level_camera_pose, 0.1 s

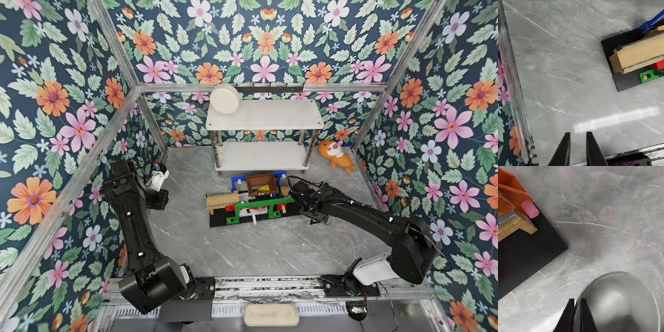R 283 781 383, 32 88 34, 87 -14 -48, 7. L -309 655 368, 11 91 41, 98 -3 -20, 17. Camera 908, 0 78 63, 100 0 0
R571695346532588534587486452007 L423664342511591541598497480017

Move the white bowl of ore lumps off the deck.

R568701342541586531580483443000 L423664342511591541598498480017
